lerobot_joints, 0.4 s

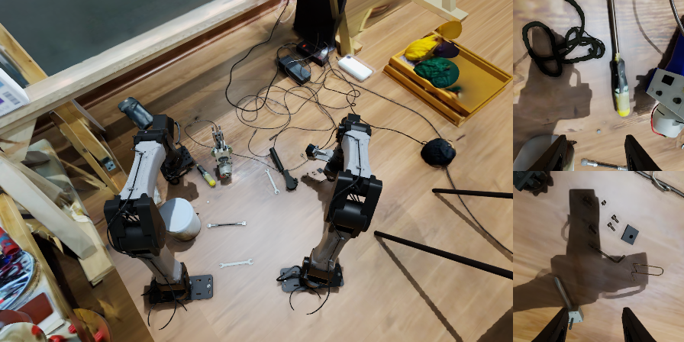R joints -20 108 87 -71 0 -76, 325 -330 95, -2 1 -100, 83 -56 -2, 50. L joints -1 103 88 -66 6 -26, 371 189 126, 16 -11 -98, 40 -90 16, 53. Camera -88 -34 954, 46 -3 -89, -8 -100 -1
{"right_j1.pos": -20.3, "right_j2.pos": 107.6, "right_j3.pos": 87.3, "right_j4.pos": -70.8, "right_j5.pos": 0.4, "right_j6.pos": -76.0, "right_grip.pos": 52, "left_j1.pos": -0.8, "left_j2.pos": 103.1, "left_j3.pos": 87.8, "left_j4.pos": -65.5, "left_j5.pos": 6.4, "left_j6.pos": -25.6, "left_grip.pos": 56}

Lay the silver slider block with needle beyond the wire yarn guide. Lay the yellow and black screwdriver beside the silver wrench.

{"right_j1.pos": -36.3, "right_j2.pos": 95.3, "right_j3.pos": 74.6, "right_j4.pos": -69.5, "right_j5.pos": 0.4, "right_j6.pos": -106.0, "right_grip.pos": 65, "left_j1.pos": -2.6, "left_j2.pos": 113.8, "left_j3.pos": 90.9, "left_j4.pos": -59.6, "left_j5.pos": 11.1, "left_j6.pos": -38.0, "left_grip.pos": 55}
